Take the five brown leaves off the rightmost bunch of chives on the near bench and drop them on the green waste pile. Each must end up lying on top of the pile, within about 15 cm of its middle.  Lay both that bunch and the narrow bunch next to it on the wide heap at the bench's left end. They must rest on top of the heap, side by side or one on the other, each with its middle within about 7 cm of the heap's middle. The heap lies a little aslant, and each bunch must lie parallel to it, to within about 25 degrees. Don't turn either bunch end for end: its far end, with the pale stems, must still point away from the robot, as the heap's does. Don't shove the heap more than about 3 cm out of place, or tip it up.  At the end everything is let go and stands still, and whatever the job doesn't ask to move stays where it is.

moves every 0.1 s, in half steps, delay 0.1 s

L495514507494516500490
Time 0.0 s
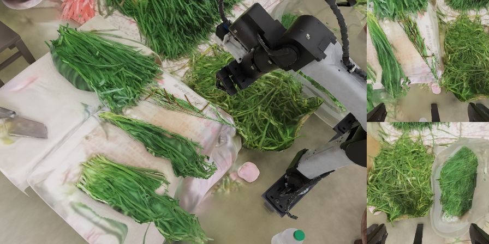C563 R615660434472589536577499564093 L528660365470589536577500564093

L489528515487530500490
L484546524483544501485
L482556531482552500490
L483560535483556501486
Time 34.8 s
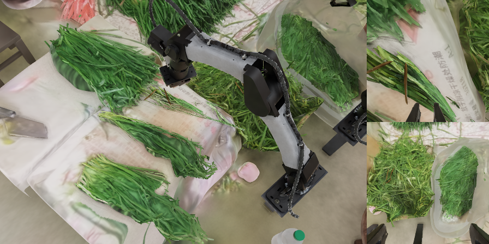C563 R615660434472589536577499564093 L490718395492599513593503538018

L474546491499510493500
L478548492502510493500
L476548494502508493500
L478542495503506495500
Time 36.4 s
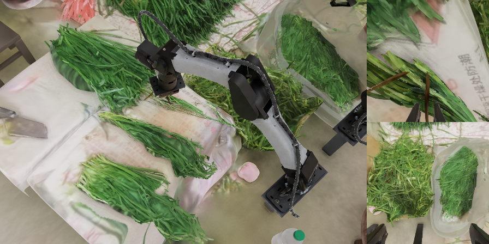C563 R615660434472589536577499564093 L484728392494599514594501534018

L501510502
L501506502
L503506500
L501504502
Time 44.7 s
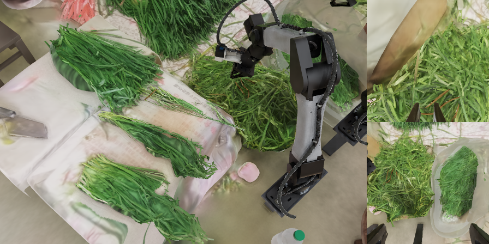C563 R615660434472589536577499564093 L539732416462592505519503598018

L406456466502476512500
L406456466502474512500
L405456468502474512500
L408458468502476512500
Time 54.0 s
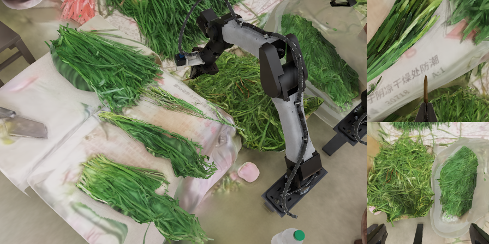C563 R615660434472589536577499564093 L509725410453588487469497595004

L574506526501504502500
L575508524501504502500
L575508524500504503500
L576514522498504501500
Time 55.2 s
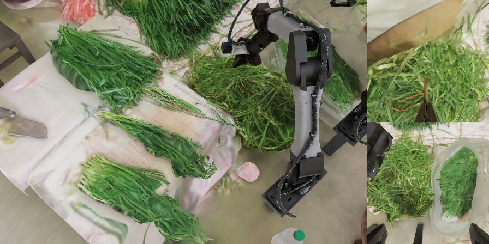C563 R615660434472589536577499564093 L548732427453588497483494598004

L577548517492504496500
L577550514489504496500
L566548510489504496500
L555544506487506497500
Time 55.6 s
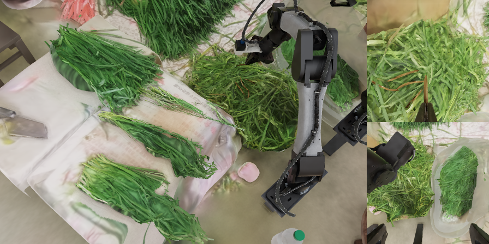C563 R615660434472589536577499564093 L561736433454589500488493599004

L530536493487502497515
L512530487489500499515
L486514470489502499516
L467504457487506497507
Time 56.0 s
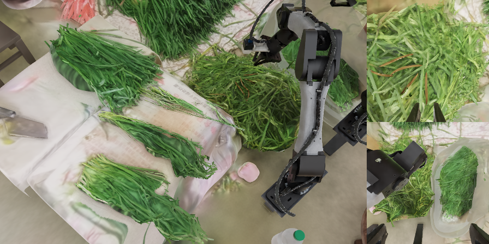C563 R615660434472589536577499564093 L566738435455589501490494599020

L448490444487510497511
L434462446495512497507
L430442457502516496510
L431440461503518497507
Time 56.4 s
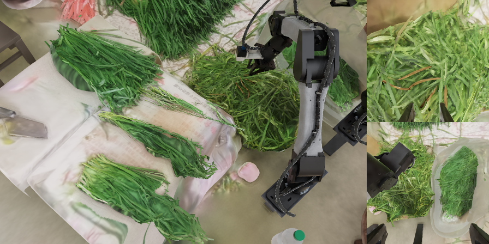C563 R615660434472589536577499564093 L557737425457590496493501600033

L434452459500520497510
L436466455497522497507
L436472449496522495510
L435470450496522495507
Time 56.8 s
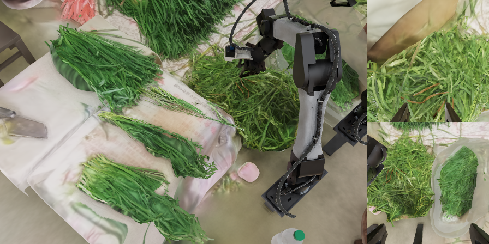C563 R615660434472589536577499564093 L547730417458591500499500600045

L433468452499522496510
L435468453499522496507
L435472450497522497510
L436474452496522495507
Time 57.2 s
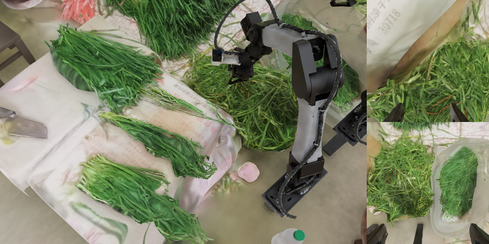C563 R615660434472589536577499564093 L536725409461592502506501600057

L435476450496522495510
L436478449496524495507
L437480446499524496510
L438480448499524496507
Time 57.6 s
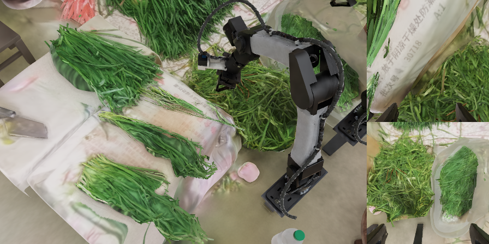C563 R615660434472589536577499564093 L526722401463593503512501599068

L436482449499524496500
L439484455499524496500
L459490469499520498500
L467494473499520498500
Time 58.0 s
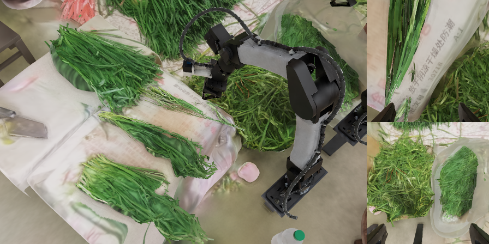C563 R615660434472589536577499564093 L515719393466594505518502598073

L471494478499518498500
L468494475502516499500
L467492476502512499500
L478492487503510500500
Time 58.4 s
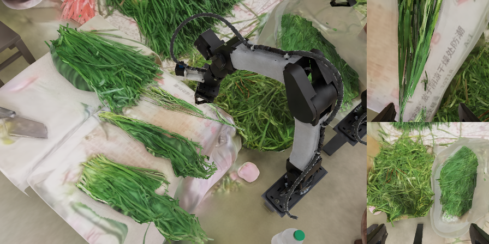C563 R615660434472589536577499564093 L511719388468595506524502597073

L484492490503510500500
L485492492503510500500
L481490490503510500500
L478490490503508503500
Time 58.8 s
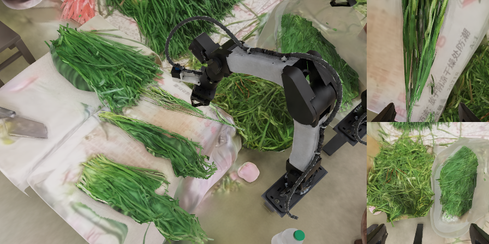C563 R615660434472589536577499564093 L508719386469595506527502596073

L479490491503508503500
L481488493504508502500
L483488496504506502500
L486488499504506502500
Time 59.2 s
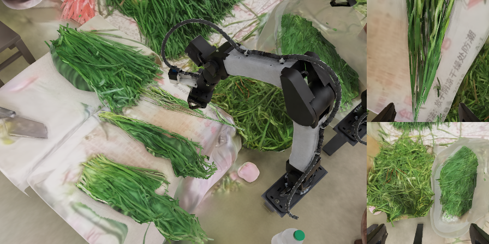C563 R615660434472589536577499564093 L506720384471595507530503595073

L488488502504504505500
L490488503504504505500
L490488503504502505500
L490488503505502503500
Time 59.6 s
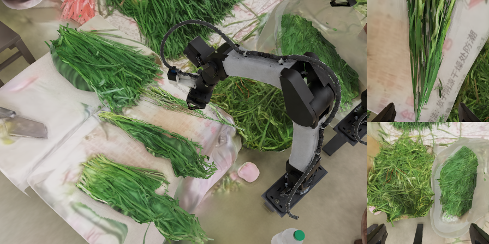C563 R615660434472589536577499564093 L506720384471595507531503595073

L491488502
L493490504
L495494504
hold
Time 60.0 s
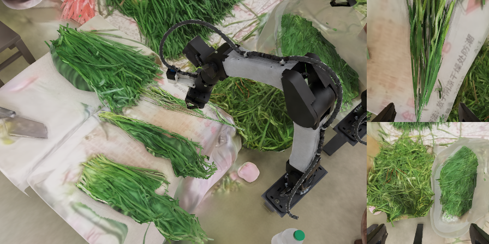C563 R615660434472589536577499564093 L505718384469595509531501595073

hold
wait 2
L500518500
L499532498
L500554497
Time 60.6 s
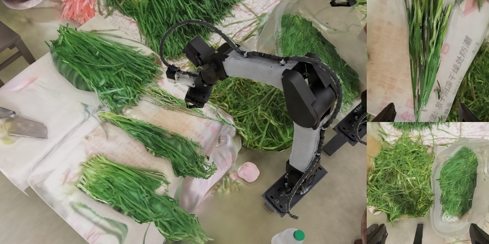C563 R615660434472589536577499564093 L504718385468594511532500595073

L505572493
L505578493495498497500
L503580495495498497500
L503574495495498497500
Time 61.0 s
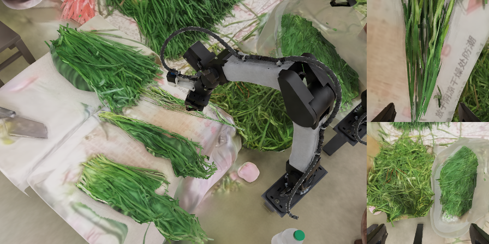C563 R615660434472589536577499564093 L504724385467594511532499595073

L505564493495498497500
L505548493495498497500
L505538493495498497500
L508536491493498495500
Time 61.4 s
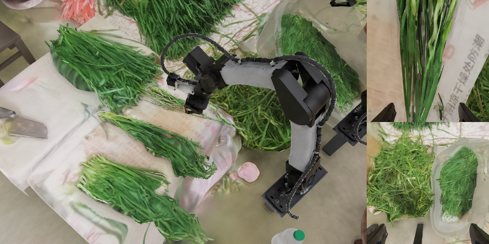C563 R615660434472589536577499564093 L504728386467593512532499595073

L511536488492498494500
L512538487492498494494
L512534487492498494494
L508520491493498495488
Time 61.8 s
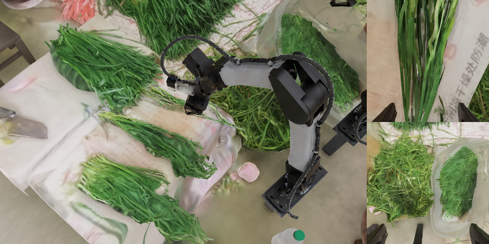C563 R615660434472589536577499564093 L505732384469594510532500595068

L500506497497498500488
L499498498498498501488
L499496498498498501488
L497496497498498501488
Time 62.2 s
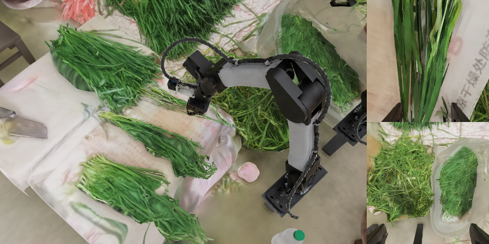C563 R615660434472589536577499564093 L505733384469595510532501595052

L497498497498498501488
L497498497498498501488
L499498498498500501494
L499498498500500500494
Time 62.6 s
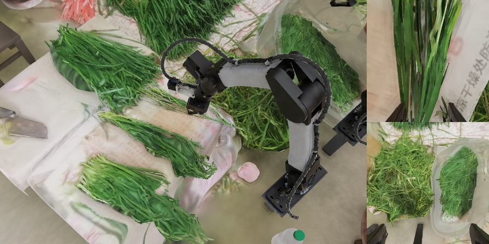C563 R615660434472589536577499564093 L505733384469595509531501595050

L503480497500500500494
L507462496500500500504
L518416493
L525370492
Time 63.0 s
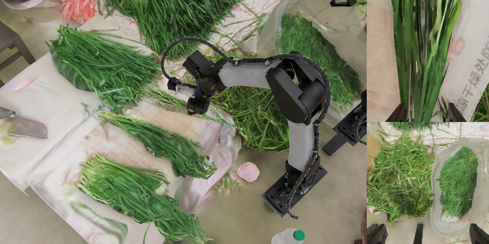C563 R615660434472589536577499564093 L506732383471595507530503595050

L522378498
L508406506508502506500
L505450509507502505500
L507478505
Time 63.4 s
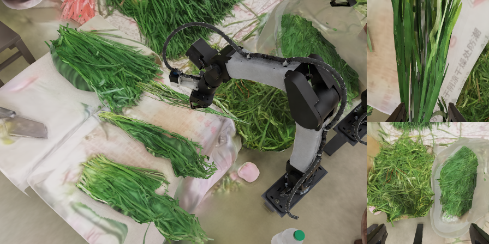C563 R615660434472589536577499564093 L508719381470595506529503596050

L502478509507502502500
L499478514508504504500
L497478515508504504500
L497478515508504504500
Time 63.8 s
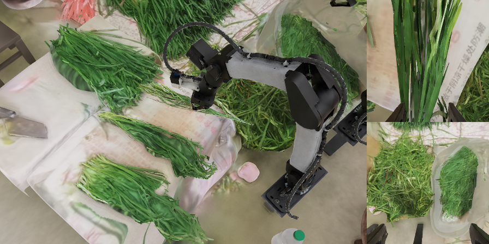C563 R615660434472589536577499564093 L508719381471596505529504596050

L496478514508502504500
L496482511508502504500
L496490508
L498498507
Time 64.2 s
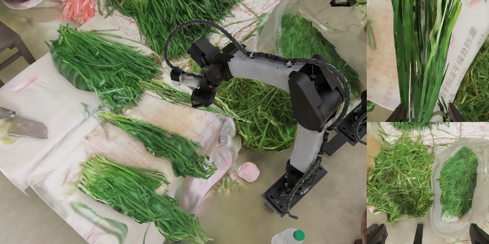C563 R615660434472589536577499564093 L508716382469595508530502596050

L498502504
L497504503
L498504501
L497504500
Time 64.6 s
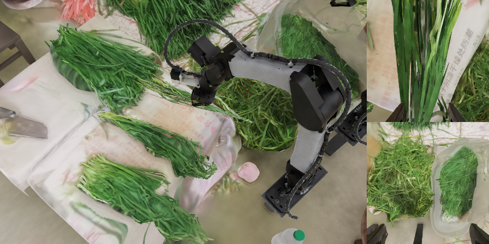C563 R615660434472589536577499564093 L508716383469595509530500595050

L499504498
L499504498
L502504499
L502504499
L502504499
L490496482
L479486466497502500500
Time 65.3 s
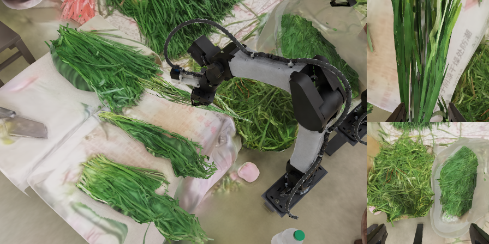C563 R615660434472589536577499564093 L508716383469595510530500595050

L468478446
L458472428497504500500
L456466422
L457464424501508502500
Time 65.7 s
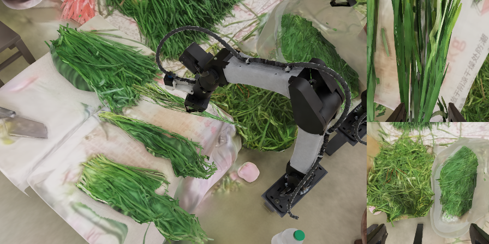C563 R615660434472589536577499564093 L502715375470595508530502595050

L460468427503510500500
L461474428502512499500
L459478430502512499500
L461480431500512500500
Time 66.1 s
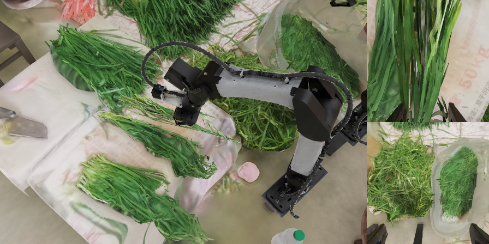C563 R615660434472589536577499564093 L493712361470595509532501595050

L461486431500512500500
L461490431502512499500
L459498430502512499500
L456506429502512496500
